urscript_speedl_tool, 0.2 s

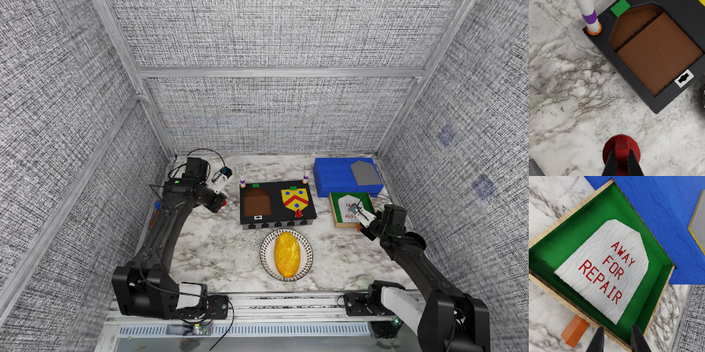R 405 786 424, -1 67 74, 64 -56 52, 22. L -157 670 432, 28 87 40, 81 2 -59, 8. Camera 889, 0 77 63, 100 0 0

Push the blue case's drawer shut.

speedl(in_tool([-0.048, -0.040, 0.013, 0.03, -0.05, 1.36]), a=5) # right
rq_move(196) # right
speedl(in_tool([0.000, 0.000, 0.000, 0.00, 0.00, 0.00]), a=5) # left
rq_move(255) # left
